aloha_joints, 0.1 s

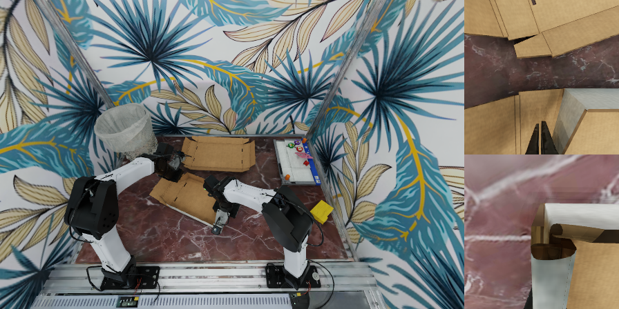R joints 48 110 75 -55 1 -109, 234 -52 24, 0 -2 -100, 40 91 -2, 8. L joints -12 109 77 -38 7 9, 410 196 49, 28 -18 -94, -40 -92 6, 0. Camera -38 -64 798, 62 -1 -78, -1 -100 1
[-0.217, 1.898, 1.337, -0.668, 0.116, 0.152, 0.00, 0.831, 1.927, 1.310, -0.958, 0.025, -1.899, 0.09]

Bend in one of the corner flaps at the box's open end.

[-0.250, 1.841, 1.310, -0.697, 0.113, 0.126, 0.00, 0.831, 1.927, 1.311, -0.958, 0.025, -1.899, 0.00]
